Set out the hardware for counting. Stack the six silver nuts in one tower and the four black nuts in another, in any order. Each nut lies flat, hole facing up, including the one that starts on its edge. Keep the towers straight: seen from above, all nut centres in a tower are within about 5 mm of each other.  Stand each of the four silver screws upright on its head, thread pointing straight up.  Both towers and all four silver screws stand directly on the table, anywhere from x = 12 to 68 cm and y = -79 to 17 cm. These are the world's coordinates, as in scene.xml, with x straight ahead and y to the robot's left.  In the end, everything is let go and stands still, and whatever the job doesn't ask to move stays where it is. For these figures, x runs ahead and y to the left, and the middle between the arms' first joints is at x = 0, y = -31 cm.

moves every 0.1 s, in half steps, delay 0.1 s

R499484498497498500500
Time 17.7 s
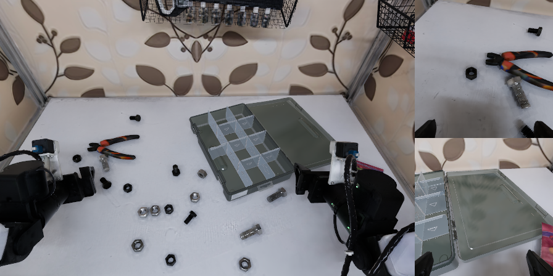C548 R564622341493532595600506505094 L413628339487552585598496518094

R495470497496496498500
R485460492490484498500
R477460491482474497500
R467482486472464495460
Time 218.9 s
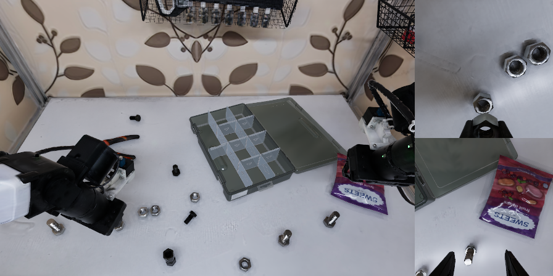C548 R578609326505592540599500489050 L445631310507598521592502461023

hold
hold
hold
hold
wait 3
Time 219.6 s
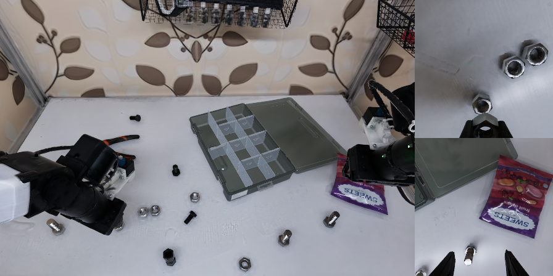C548 R578609326505592540599500489050 L446631310508597521592501460023

hold
hold
hold
L498508504
L498516507
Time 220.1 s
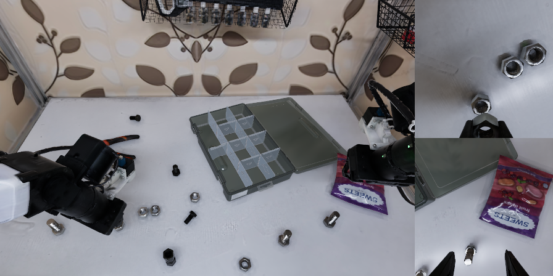C548 R578609326505592540599500489050 L446631310509597521591500460023

L498522507
L498524507
L500518506
L501516504
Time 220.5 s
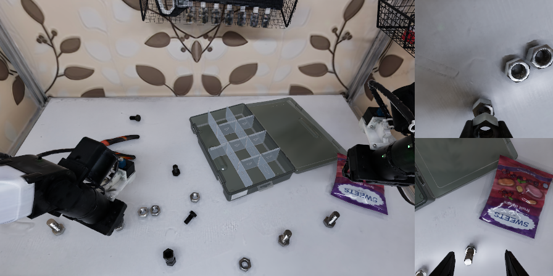C548 R578609326505592540599500489050 L445633311509597521592500460023

L501516502
L500520500
L500518500
L501512502
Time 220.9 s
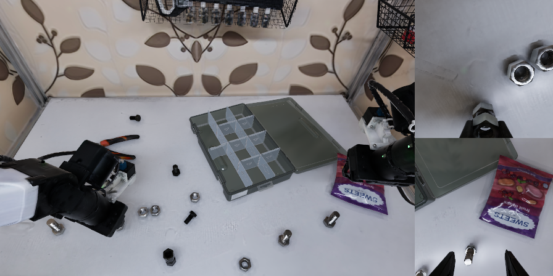C548 R578609326505592540599500489050 L445635311509597521592500460023

L503506503
L501504502
L500504500
L500504500
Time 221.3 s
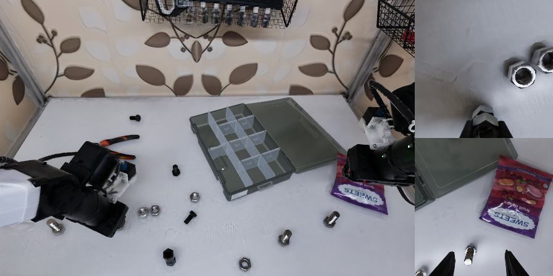C548 R578609326505592540599500489050 L445636311509597521592500460023

L500504500
L500504500
L500504500
L500504500
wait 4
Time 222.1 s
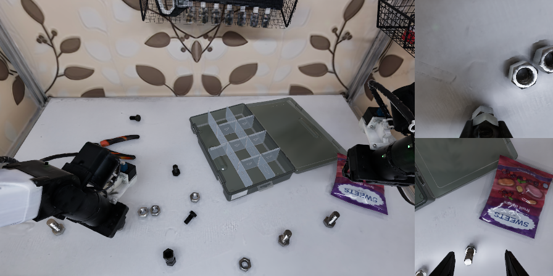C548 R578609326505592540599500489050 L445637311509597521592500460023

L501500502500500500529
L500500500500500500529
L500498500500500500520
hold
